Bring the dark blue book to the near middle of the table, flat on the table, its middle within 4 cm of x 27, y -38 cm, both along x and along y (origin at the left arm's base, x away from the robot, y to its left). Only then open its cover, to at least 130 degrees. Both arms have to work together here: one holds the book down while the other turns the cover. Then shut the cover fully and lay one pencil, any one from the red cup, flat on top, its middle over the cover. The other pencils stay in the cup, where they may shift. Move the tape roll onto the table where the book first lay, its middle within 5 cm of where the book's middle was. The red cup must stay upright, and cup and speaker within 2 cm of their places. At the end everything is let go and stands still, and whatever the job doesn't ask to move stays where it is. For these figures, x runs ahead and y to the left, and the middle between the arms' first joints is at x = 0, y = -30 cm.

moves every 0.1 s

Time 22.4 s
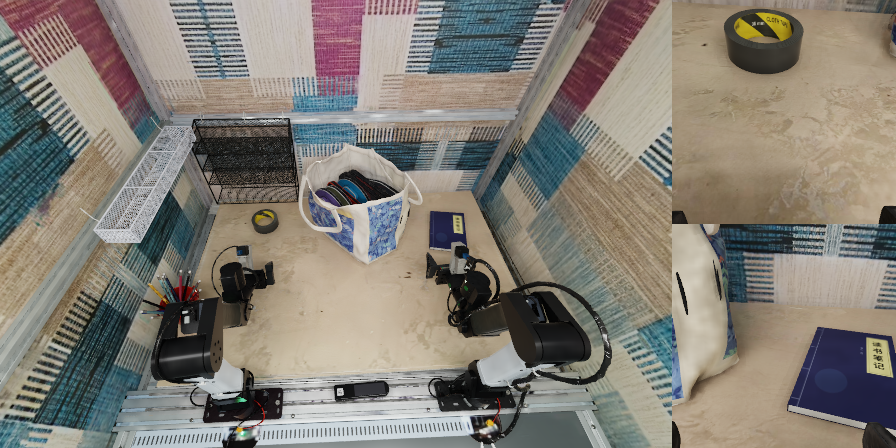C549 R590693383489511599599499511097 L438706381504544590599489501097

R505501510496504501500 L502499509498505506491
R510503520493508503500 L505498518496510513491
R515502529491512504500 L506496526494514518486
R519502531490515505500 L508495529493517521491
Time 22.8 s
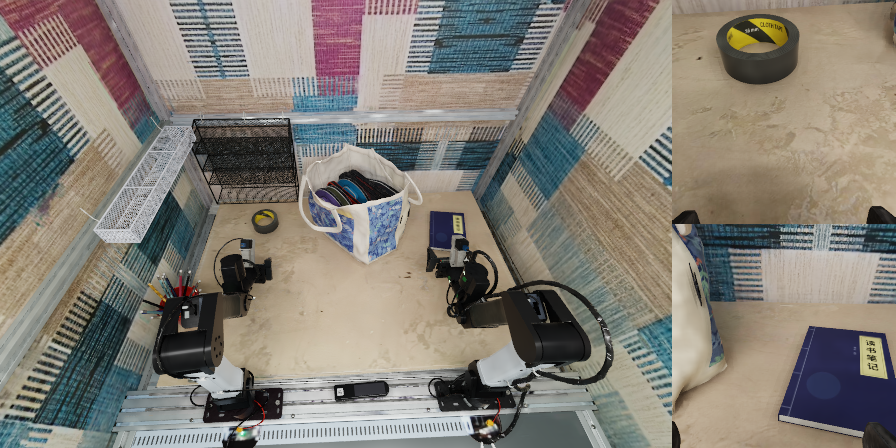C549 R592692389495515599600501505097 L438705387505547588600500494083

R520509530487516505500 L510499526491519522486
R520514529484516505500 L510504523490520522490
R519515528484516505500 L509506522489520522486
R519515527484516505500 L508506522489520522491
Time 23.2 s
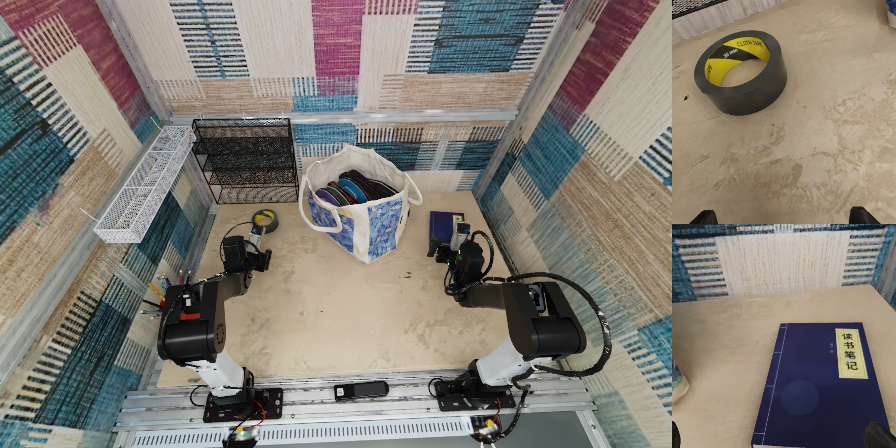C549 R598693400508527596599505490097 L439703397508555583595521477065

R519516526484516505500 L507504522489520522487
R519515526484516505500 L507504521489520522491
R519514526485516505500 L505504520489520523486
R519513525485516505500 L504505520489520523490
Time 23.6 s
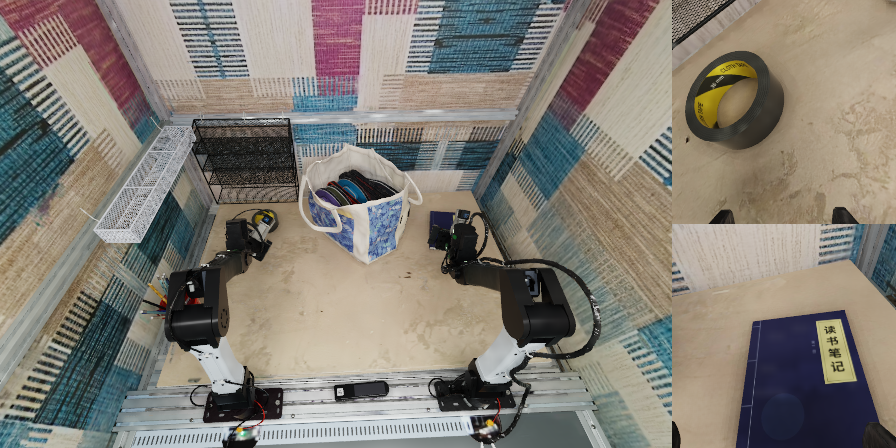C549 R602695410520540590597507476097 L440702406510563577583538459048

R520513524485516505500 L501506520488519523486
R521513524485517505500 L499506520488519523491
R521513523485517504500 L497506519488519523486
R521514522485517504500 L496506517488519523490
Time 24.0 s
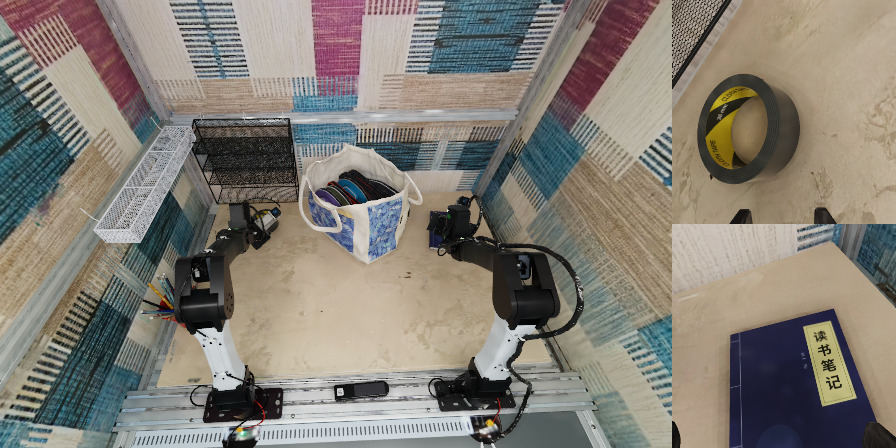C549 R606696420529551581592507463097 L438701415508570570564550442030

R522514520484517504500 L495506517488518523486
R523514520484518504500 L494506517488518524491
R522513517485517504500 L494507515488517522487
R520514512486515503500 L495507511489516520491
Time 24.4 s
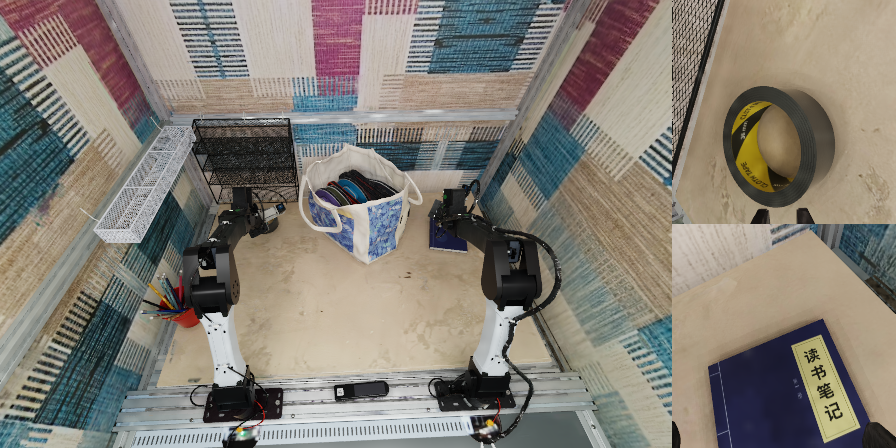C549 R611697431537561570586506449097 L436700424503576564542557430013

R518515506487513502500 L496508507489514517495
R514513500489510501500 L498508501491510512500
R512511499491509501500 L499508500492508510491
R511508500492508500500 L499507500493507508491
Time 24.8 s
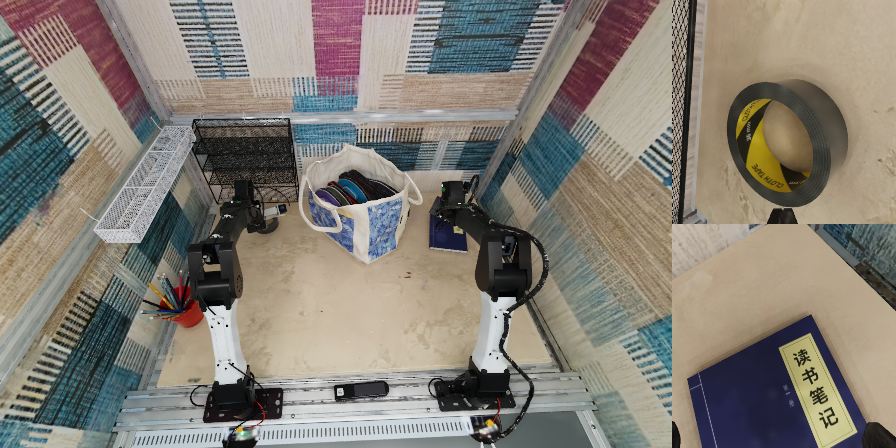C549 R613700433540568561582504443097 L435700426499580559528557423000

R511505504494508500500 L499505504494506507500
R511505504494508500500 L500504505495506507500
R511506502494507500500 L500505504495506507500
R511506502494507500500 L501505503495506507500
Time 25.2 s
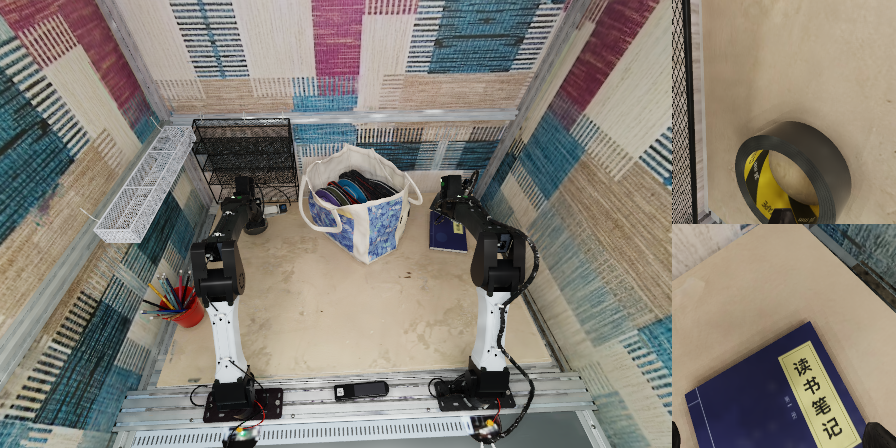C549 R615700436542571557579503439097 L434700429497582558520557420000

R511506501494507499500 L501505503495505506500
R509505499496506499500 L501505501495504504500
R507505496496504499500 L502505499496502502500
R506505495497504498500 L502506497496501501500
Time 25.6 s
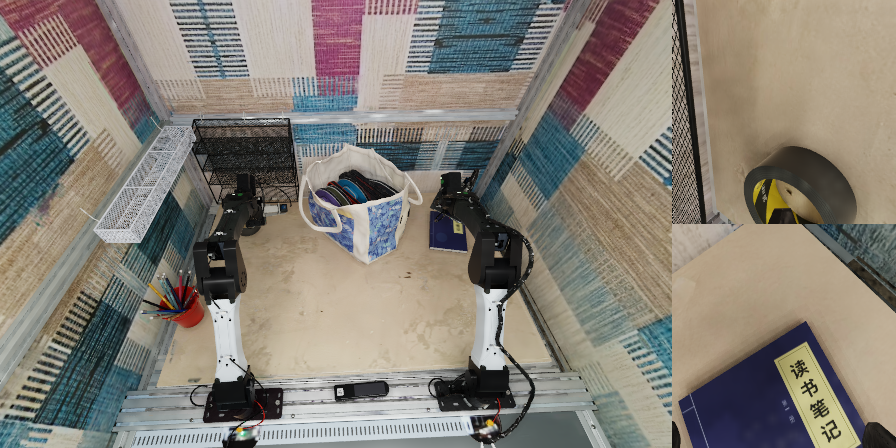C549 R616701436543573554577501437097 L433700430495583556515556419000

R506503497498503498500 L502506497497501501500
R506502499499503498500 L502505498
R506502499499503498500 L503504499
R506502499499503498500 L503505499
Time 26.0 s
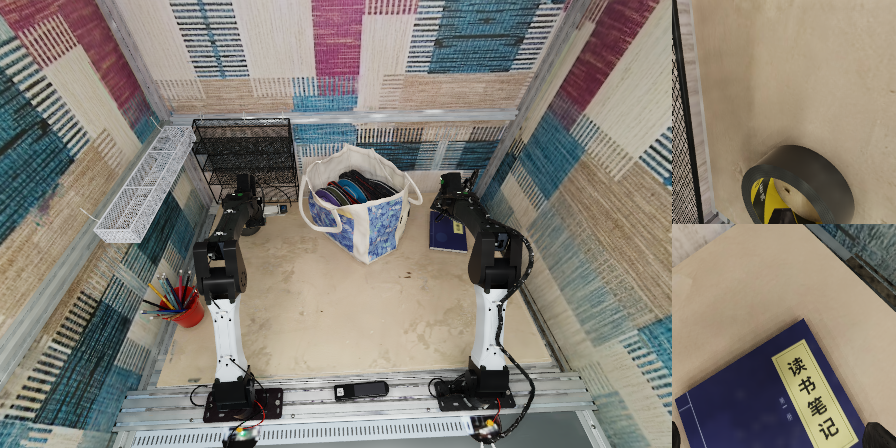C549 R616701436543573553577501437097 L433700429495583556515556418000

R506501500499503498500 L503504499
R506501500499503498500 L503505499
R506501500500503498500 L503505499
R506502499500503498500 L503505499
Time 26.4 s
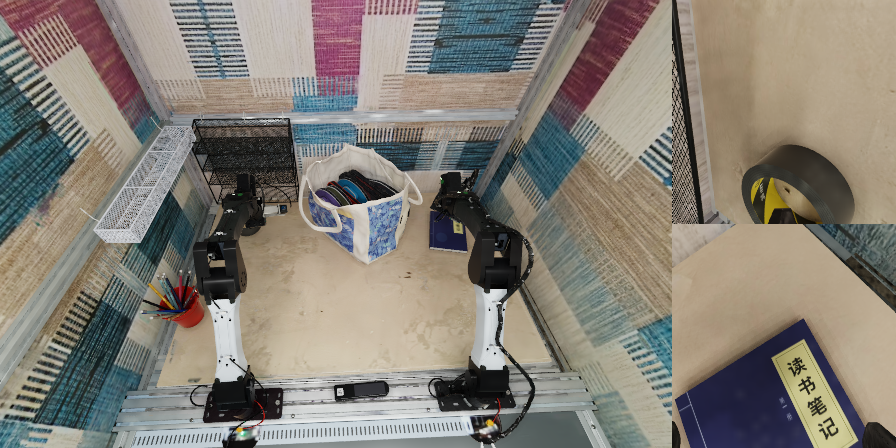C549 R616701436543573553577501436097 L433700429495583556514556418000

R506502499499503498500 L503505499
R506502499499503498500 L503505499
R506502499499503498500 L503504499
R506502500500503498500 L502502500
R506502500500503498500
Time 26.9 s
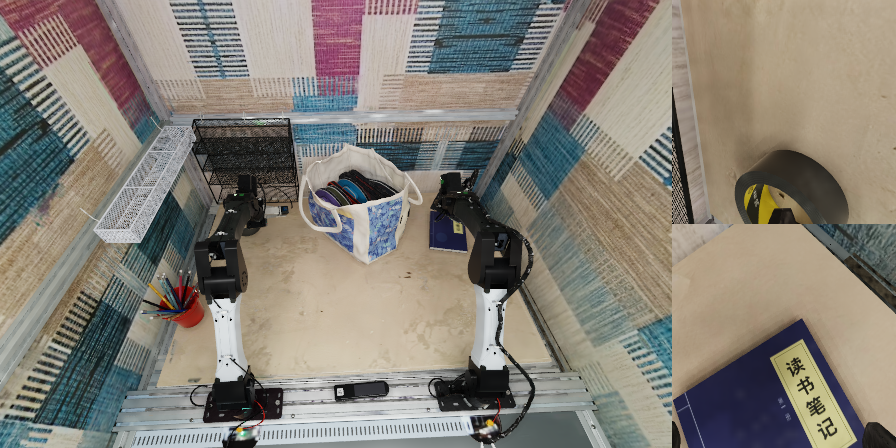C549 R616701436544573552577500436097 L434702429495584554514554417000

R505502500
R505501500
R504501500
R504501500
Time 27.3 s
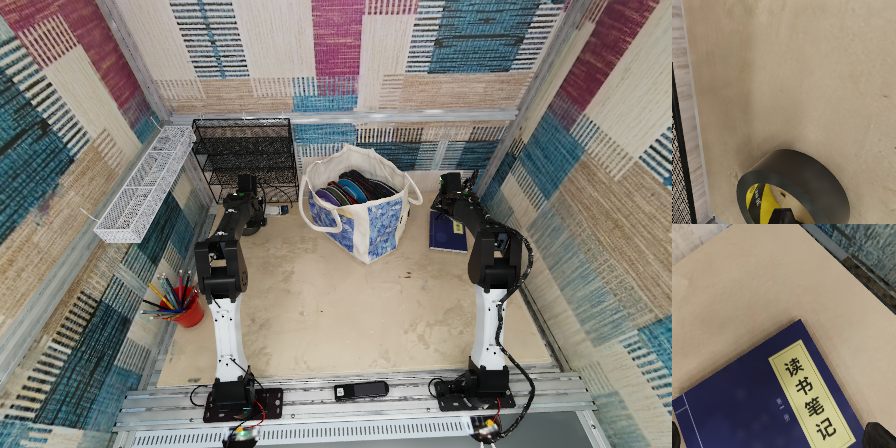C549 R616701436544573552577500436097 L434701429495584554514554417000

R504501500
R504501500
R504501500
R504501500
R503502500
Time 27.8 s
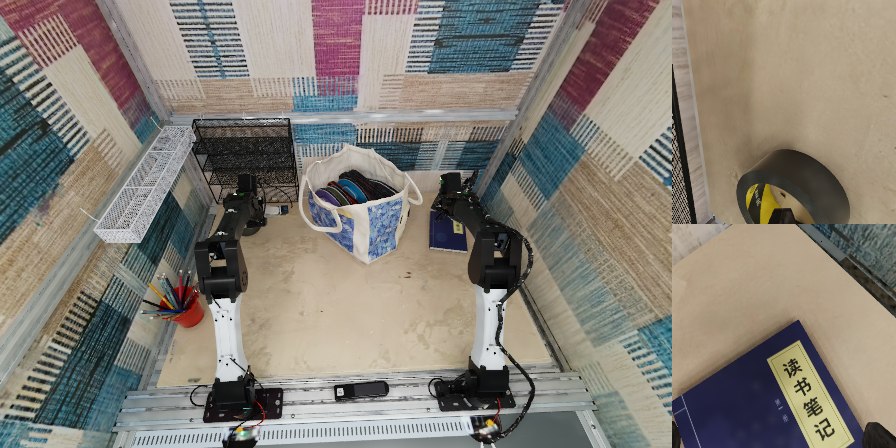C549 R616701436545573552576500435097 L434701429495584554514554417000

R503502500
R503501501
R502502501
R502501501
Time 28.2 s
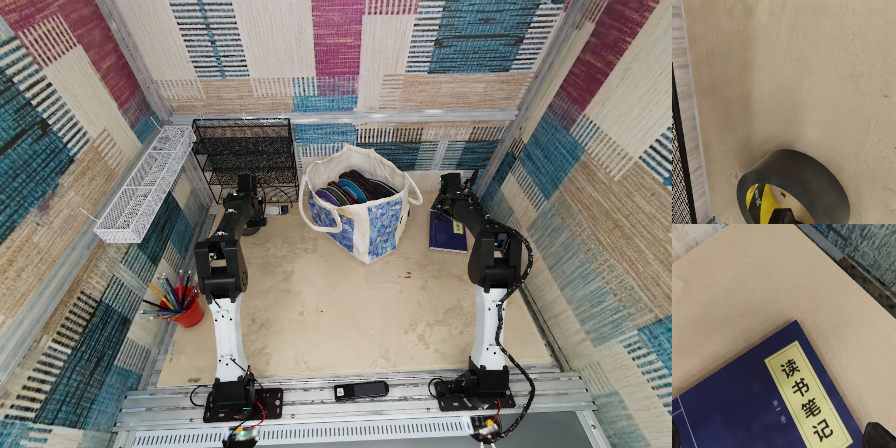C549 R617702436545573552576499435097 L434701429495584554514554417000

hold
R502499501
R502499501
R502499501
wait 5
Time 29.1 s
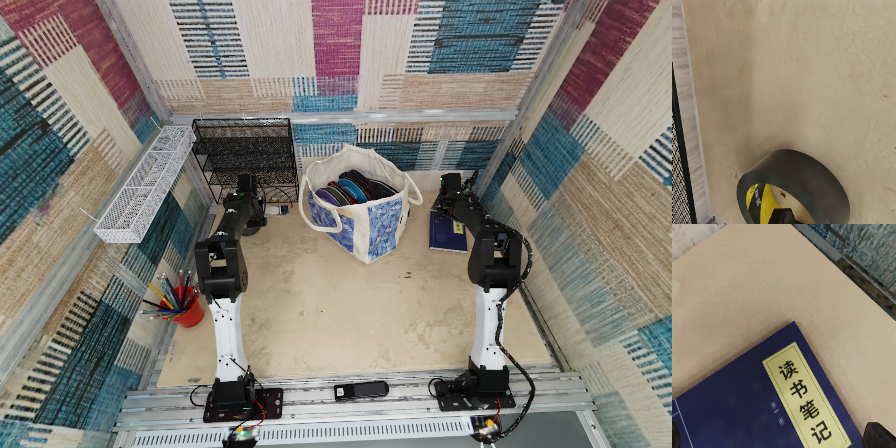C549 R617702436546573551576499435097 L434701429495584554514554417000

hold
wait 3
R508508510 L488506504499498500500
R516515520 L475511507499495499500
R517517520 L474513507499495499500
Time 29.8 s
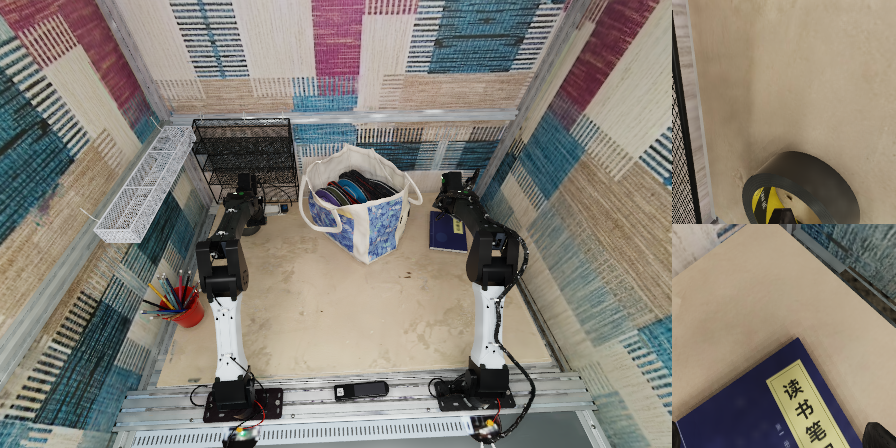C549 R620703440547571552574500433097 L432702431495584555515555418000

R519522519 L466517505497494499500
R518522521497497501500 L462517506497493499500
R512516520498496501500 L470512507499494499500
R509521515497496501500 L474516504498495499500
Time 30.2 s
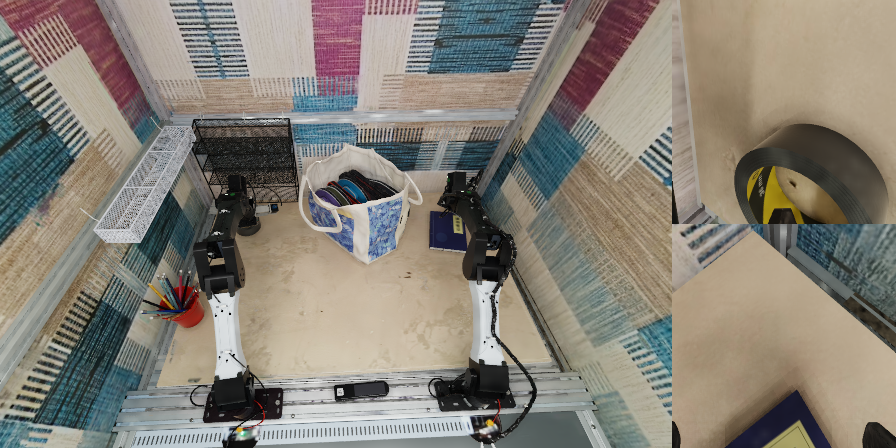C549 R628709448548570552573501431097 L422707434491584553520554418000

R506525510495495501500 L477519502498496499500
R501525508496495501500 L483523504498497499500
R497525503496495502500 L488527502
R495522498496496502500 L496523494497499499500
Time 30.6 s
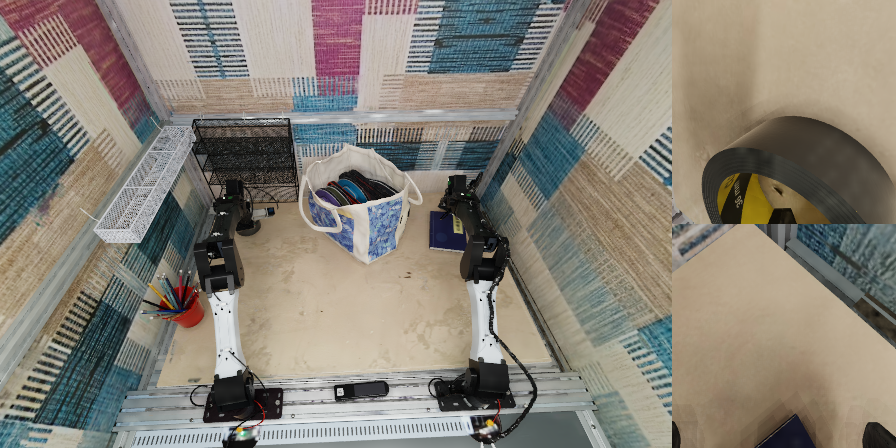C549 R630715450548571551573500432097 L418714435491586550522551417000

R494519499497496502500 L503517488497500499500
R493518500498496501500 L510509474493501499500
R492517500499496501500 L516501462490502498500
R493516500498496501500 L513495464490501498500
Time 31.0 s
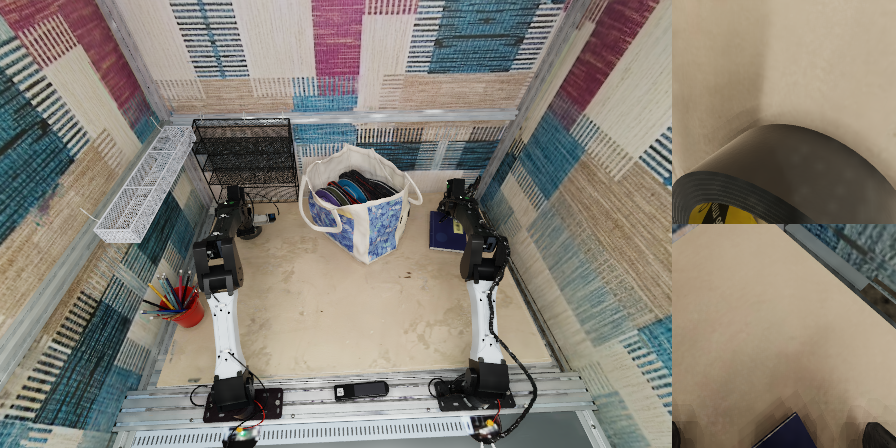C549 R630719450548572551573499432097 L419718430491588546522547415000

R488518494494496506500 L518495460490502497500
R482524486489496510500 L521496456489502497500
R481526485487496511500 L520495459490502497500
R477526474484497514500 L522494458492502497500
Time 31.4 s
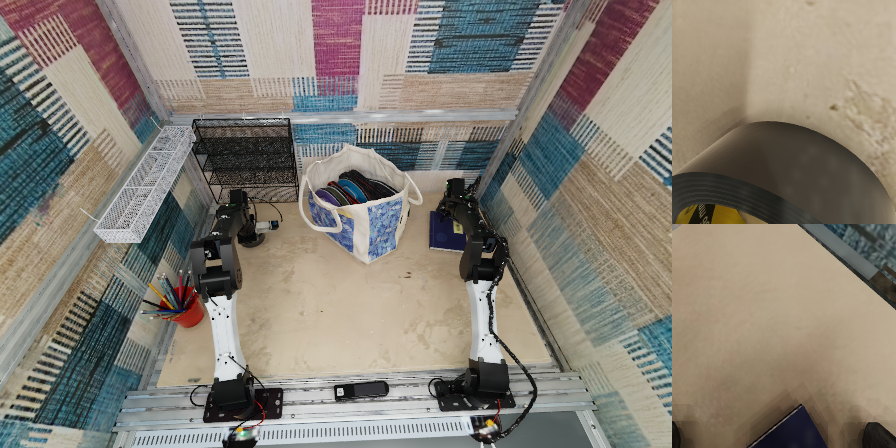C549 R629720449545575549573501432097 L423719420493592538521539410000

R474525463480497516500 L523494456494503497500
R472525458479498517500 L522493456496502496500
R467524448476498520500 L523491458497503496500
R465524441473498521500 L524490461499503496500
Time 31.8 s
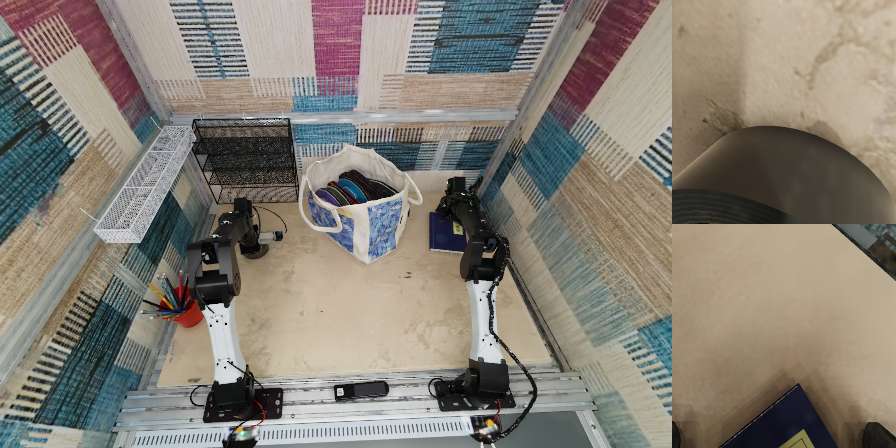C549 R626720445539581544573503431097 L429720406495595532519532407000

R464524438472498521500 L524489464500503496500
R463522434473498520500 L527490463500504495500
R461521429474498519500 L529490463500505495500
R465520439477498516500 L523491473500503495500
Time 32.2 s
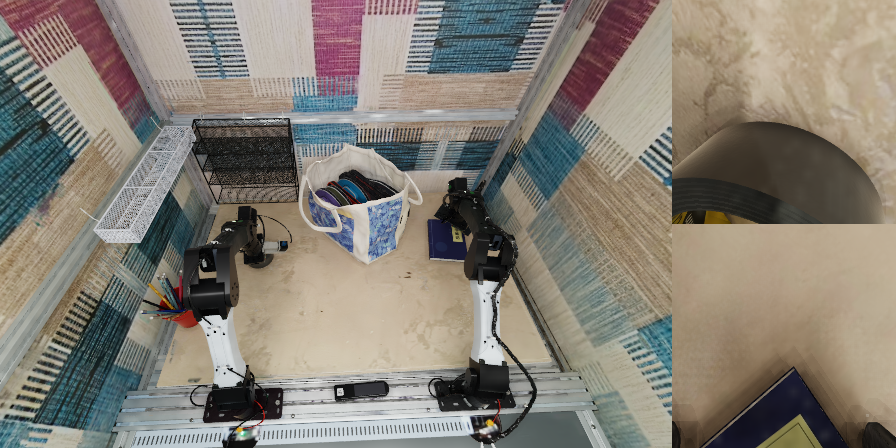C549 R621720434529590533572502431097 L436719396497595530515530406000

R467519445479498515500 L521491476500503495500
R466518446482499512500 L524493474500505495500
R461517436483499512500 L530493465500506495500
R460517435484500511500 L533493464499507495500
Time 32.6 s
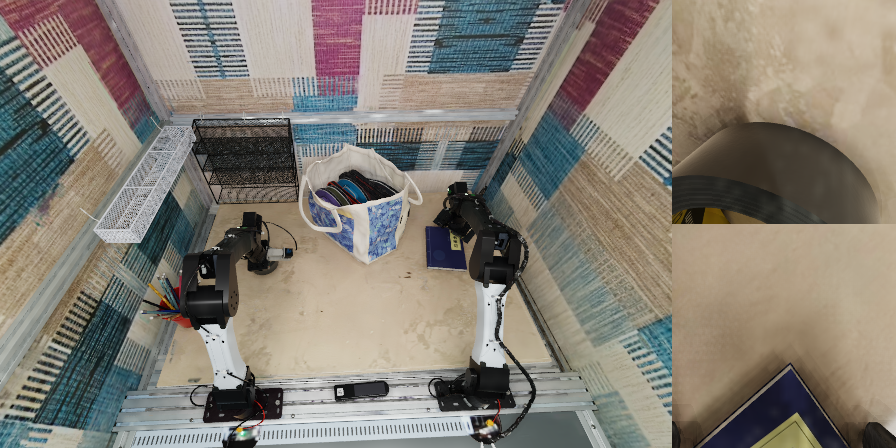C549 R617720423525593527570502429097 L442719388500596529510529405000

R459516436486499510500 L537493466500509495500
R461514440488501509500 L537494468500510495500
R463514442489501508500 L535494469500510495500
R464513442489502508500 L537494469500511495500
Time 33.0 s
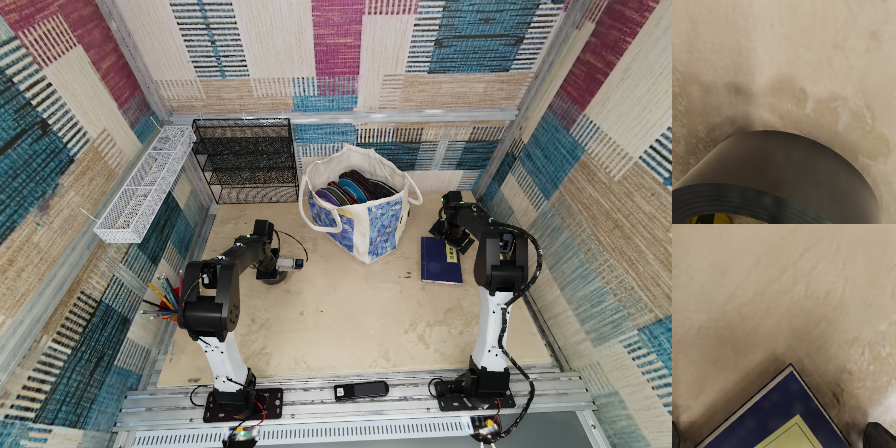C549 R610720411524594524569501428097 L452718380505596528501528404000

R464512440490502508500 L538494468500512495500
R465512441490502508500 L536494469500511495500
R465512439489502508500 L537494468499512495500
R466511439490502508500 L538495467499512495500
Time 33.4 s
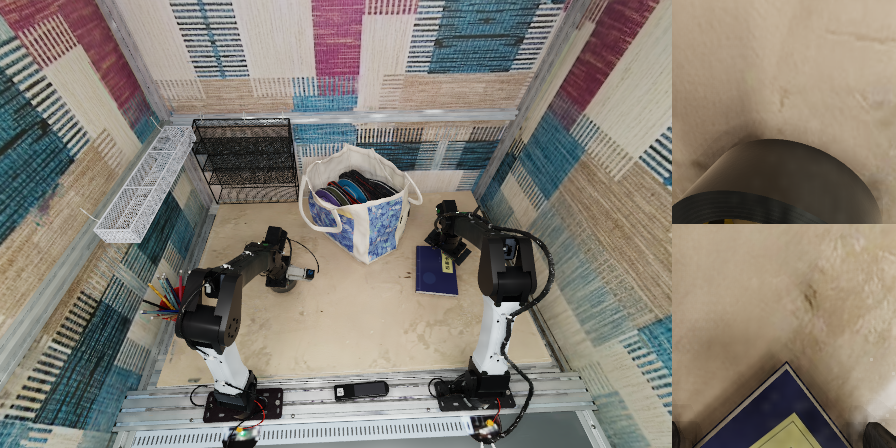C549 R603720400523595523567501426097 L463718372509596527490528404000

R468511441490502507500 L535495468499511495500
R466510440489502507500 L536496466499512495500
R464510442490502507500 L536496466499511495500
R465509444490502507500 L534496468499510495500
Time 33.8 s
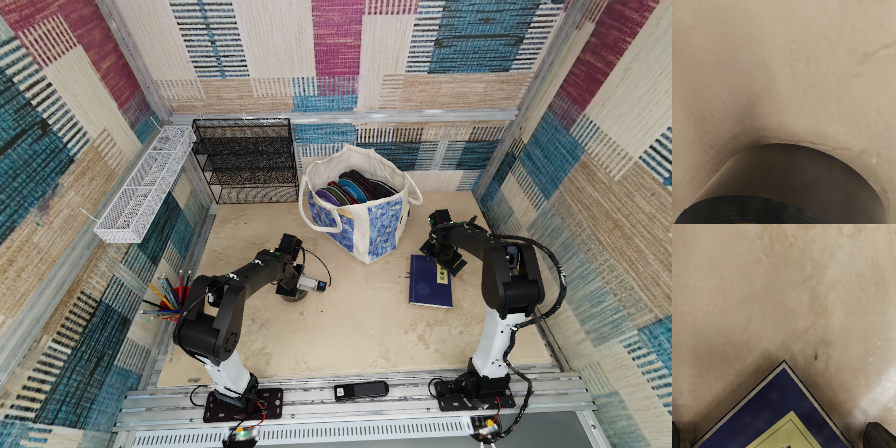C549 R596720389522595522565502424097 L474717364514596525477527407000

R461509444489503507500 L528487472499508495500
R458508446490504507500 L520478478499506495500
R462508450490504507500 L513476482498504496500
R459508451489505507500 L508466487498503496500
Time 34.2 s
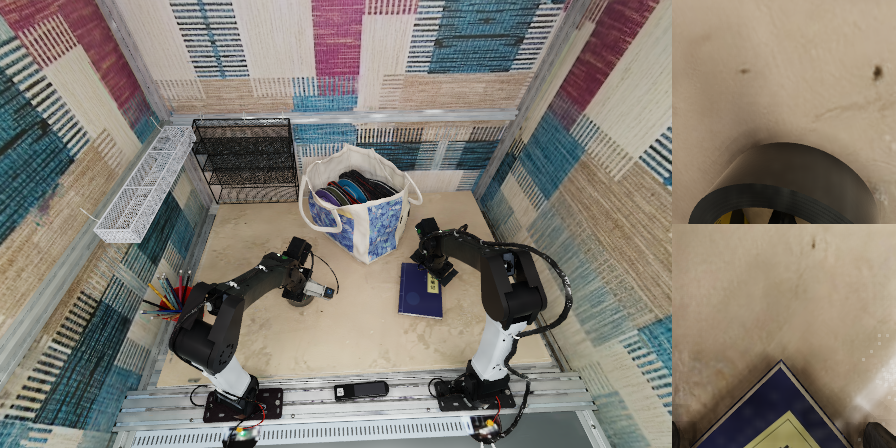C549 R587720381522595521563502423097 L480713360517596523471527408000

R457507454489506507500 L506459492499502495500
R460507457490505507500 L503459493499502495500
R455506458490505508500 L510469488498507494500
R453506461490506508500 L517481482497512492500
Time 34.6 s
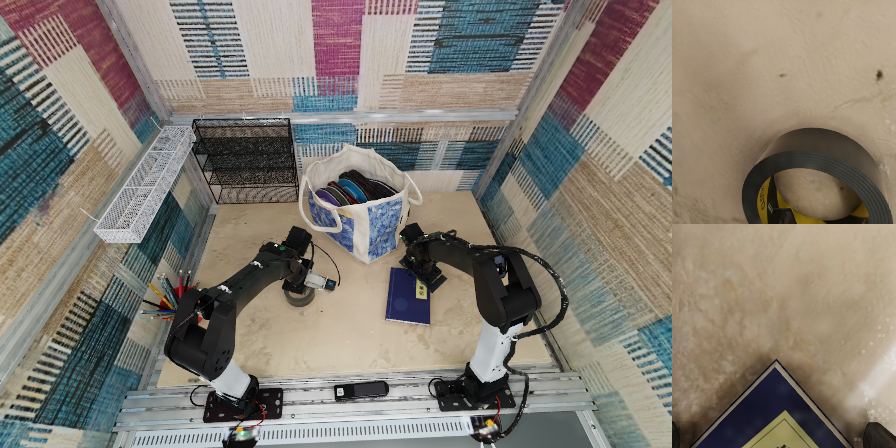C549 R576720375522596518561501420098 L482704361521595524469530410000

R454505463490506508500 L520489480496514492500
R451505466491507508500 L525490480497517490500
R453504469491508507500 L530489481498519489500
R457504471492507505500 L530489483499518489500
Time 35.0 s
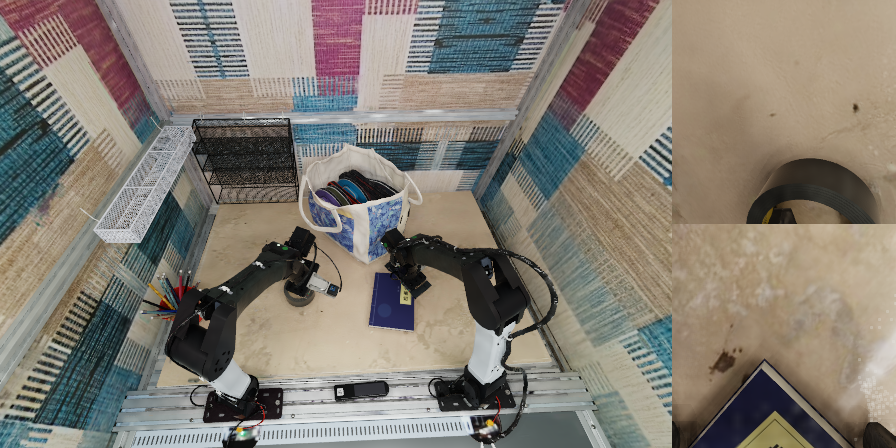C549 R562720370519597516557502418098 L489702357529594518458530414000

R457500472492507505500 L534490482499520487500
R456496472492507505500 L538492481498522486500
R468496476492506504500 L531493485498518488500
R486485477492502503495 L534495486499519488500
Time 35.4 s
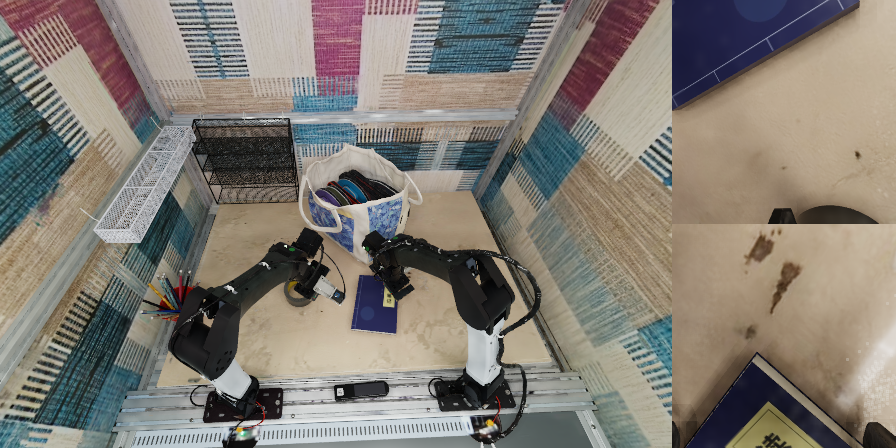C549 R549719367515598514554504416097 L498701353540591511445533423000

R504474478492498502495 L536496485499521487500
R510473473492491503480 L538508485499518488500
R511474468493485504483 L537519486499514489500
R511479467493482504491 L531523488499509492500
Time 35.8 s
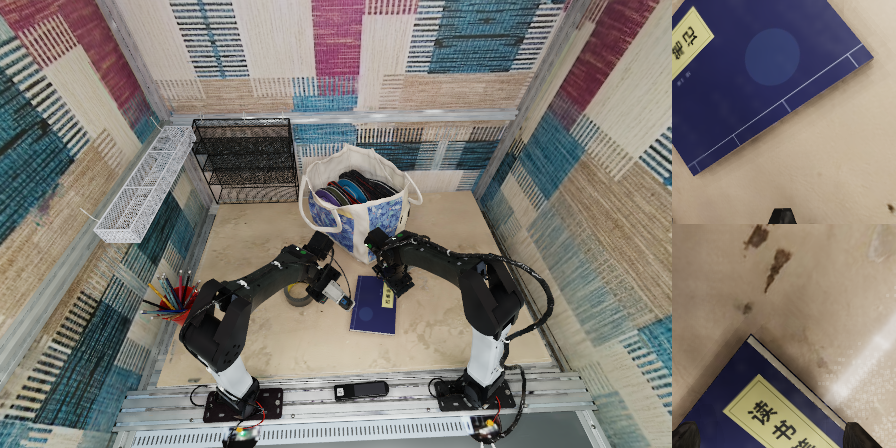C549 R550712364511599513558504419076 L508705351548588504436538433000

R512486462492477504483 L519518489498505494500
R513490460492474504483 L510508492498503495500
R514489457492471506475 L505501494498501495500
R511486459494470507483 L502500493497501496500
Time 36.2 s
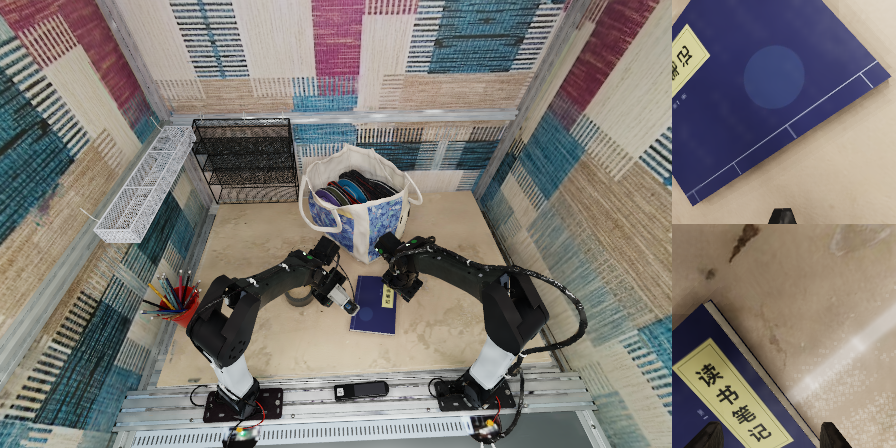C549 R554709355505599510574503433048 L511708351550587504435540435000

R509486461494469508475 L501501491497501497500
R508488461494468508483 L500501491496501497500
R507493468494475506491 L500502491496501497500
R507494469494477505483 L500502491496501497500
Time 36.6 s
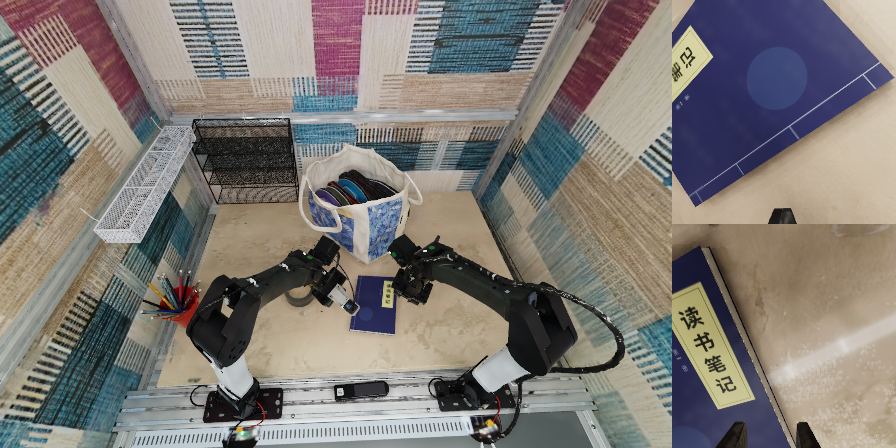C549 R556705349496599510588509453023 L512708351551586504435541435000

R506495469494479505484 L501502490497501498500
R508495467494480504491 L500502490497501498500
R507495471494483504500 L500502490496501498500
R505500474495486503489 L499502491496501498500
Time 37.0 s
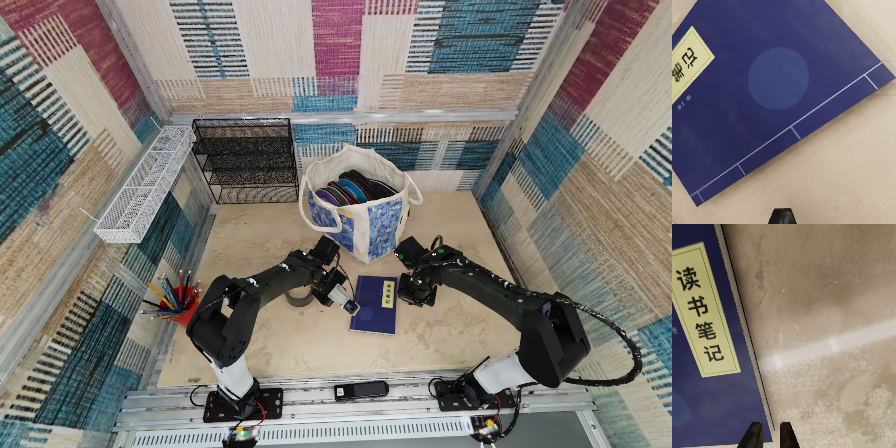C549 R557703344491599508593511466006 L512708351551586504435541436000

R504505476494488503490 L499502491496501498500
R504508476494489503500 L499502490496501498500
R503507478495490503500 L499502490496501498500
R502506480497490503500 L500502490496501498500
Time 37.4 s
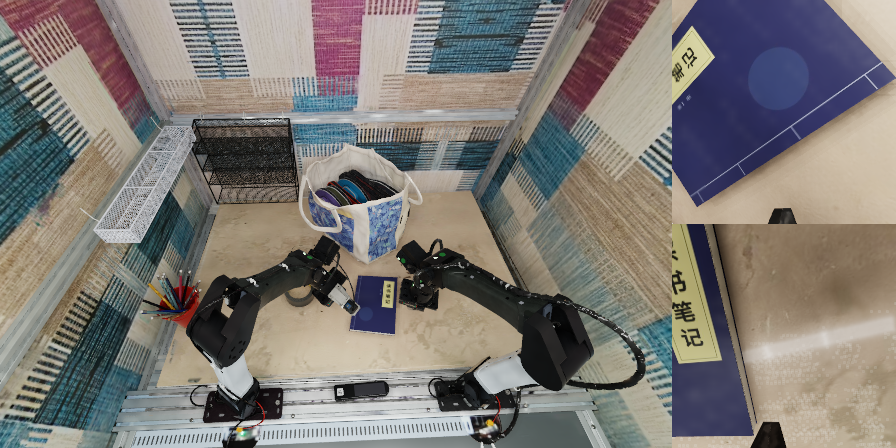C549 R558706341491599503596510473000 L512708351551586504435541436000

R501505482497491504500 L499502490496501498500
R500503485497493504500 L500502490496501498500
R500501487498494503500 L499502490496501498500
R500500488498496503500 L499502490496501498500
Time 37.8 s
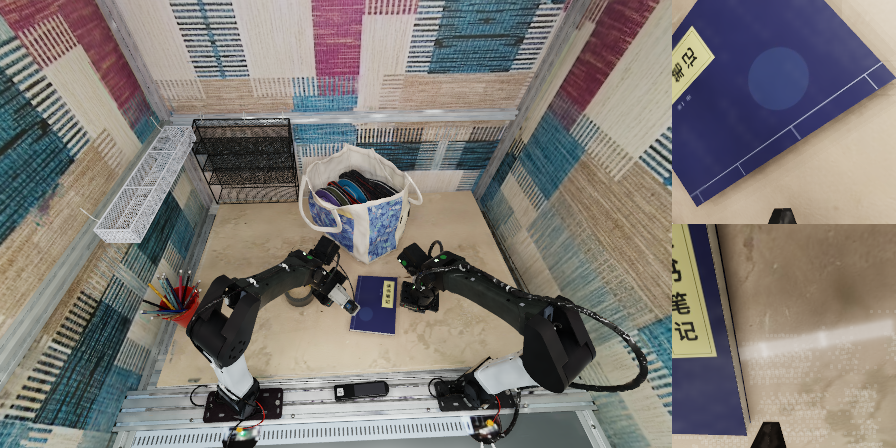C549 R559707340489599503597511477000 L512708351551586504435541436000

R500500487497496503500 L499502490496501498500
R501500486497497502500 L499502490496501498500
R501500486497497502500 L500502490496501498500
R501500486497497502500 L499502491497501498500
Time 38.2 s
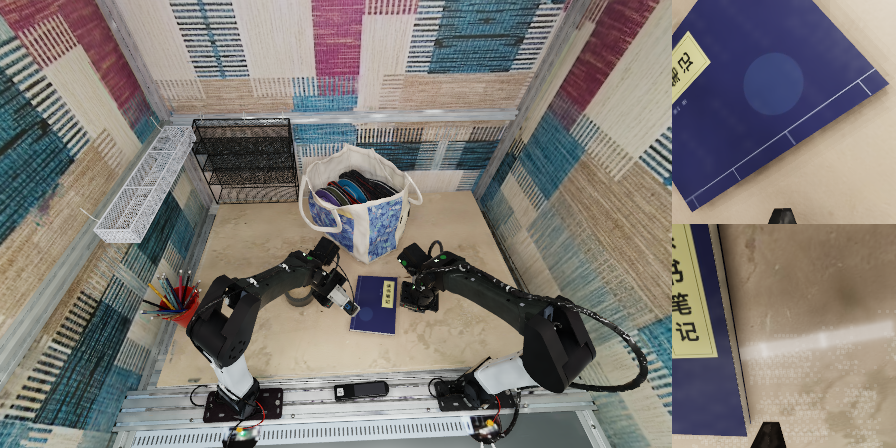C549 R558707340489599503597511477000 L512708350551586502435540435000

R501500486497497502500 L500500494
R501500486497497502500 L500499496
R501499486497497502500 L500498497
R501499486497497502500 L500498497
R501500486497497502500 L500498497
R501500486497497503500 L501498497
R501499486497497503500 L500498497
R501499486497497502500 L500498497
R501499487497497502500 L500498497
R501500487497497502500 L500498497
R501499486497497502500 L500498497
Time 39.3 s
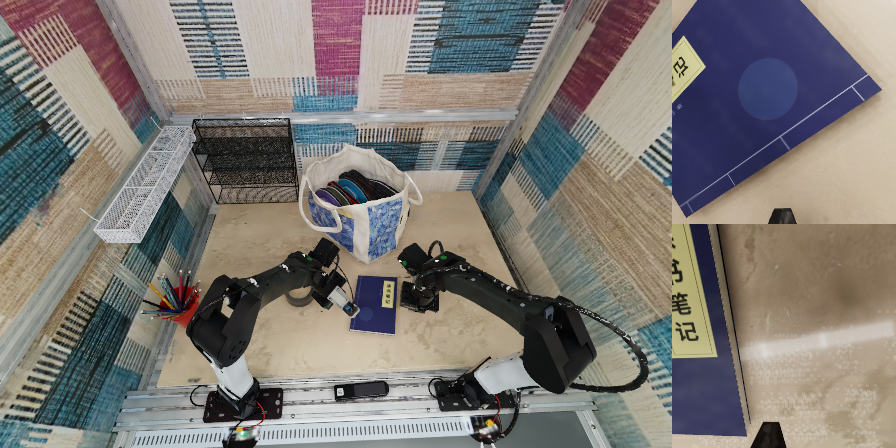C549 R559707340489599503597511477000 L512709349552586500435539435000

R500499486497497502500 L500498497
R500499487497497502500 L501497498
R501500487497497502500 L501497499
R501499487497497502500 L501496501
R500499486497497502500 L501496501
R497508490497496502500 L504508501501498499500
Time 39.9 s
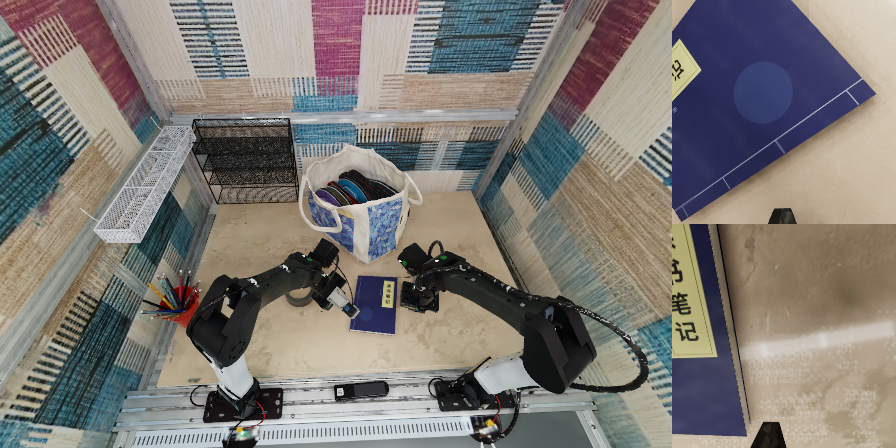C549 R558707340489599504597511477000 L512709348552585500435539435000

R495517495497495502500 L507521502501496499500
R493525498496494502500 L506526502501496500500
R491531500496493502500 L507526503500497500500
R492528497497494502500 L507521505
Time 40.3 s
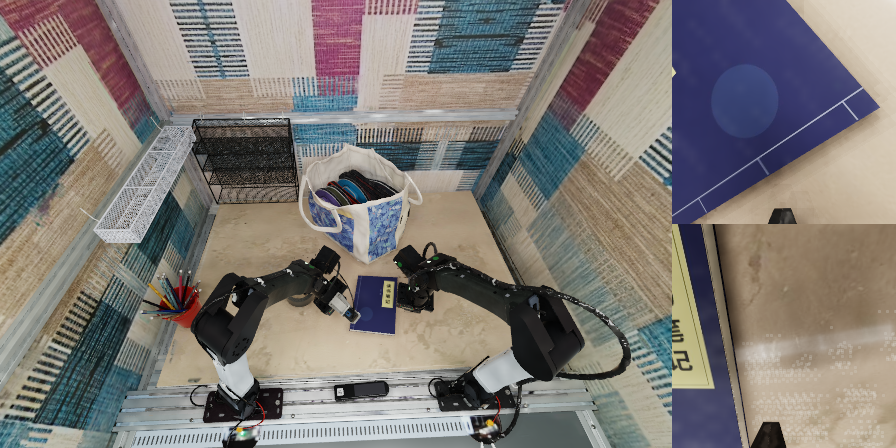C549 R557714343490599502597510479000 L513716347553585500436540434000

R493524494498495503500 L506517506501497500500
R494518492498496503500 L508514504
R493516491497496503500 L510512502
R488511491497496502500 L511511501
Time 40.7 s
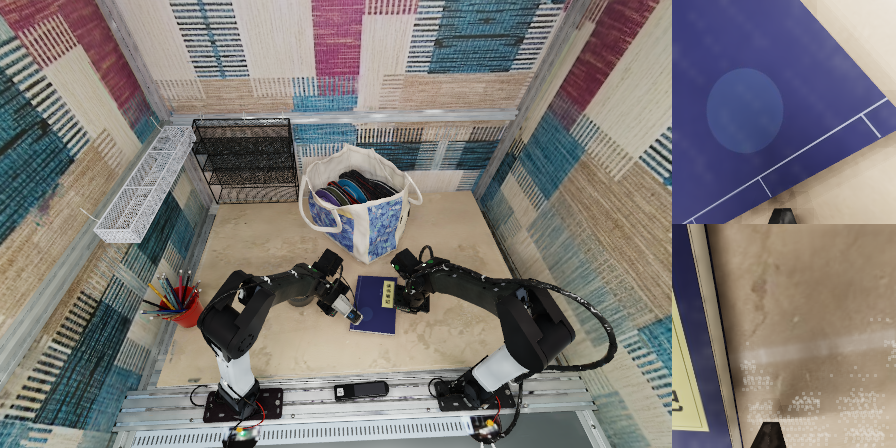C549 R556719345489599504597511480000 L515719348554584501437541434000

R482509490497496502500 L510510501500498502500
R476503490496497502500 L506508502500497502500
R473497493497498502500 L504506503501497502500
R474490494497499503500 L503506503501498502500
